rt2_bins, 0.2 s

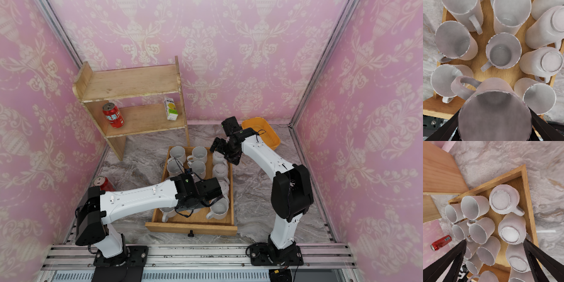R 382 -97 166, 29 34 -89, -29 -86 -43, 94. L 172 24 149, 34 7 -94, 17 -99 -1, 77. Camera -125 -55 890, 63 0 -77, 0 -100 -1

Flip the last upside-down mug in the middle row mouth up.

0 127 128 128 128 128 128 0 132 122 119 122 130 126 88
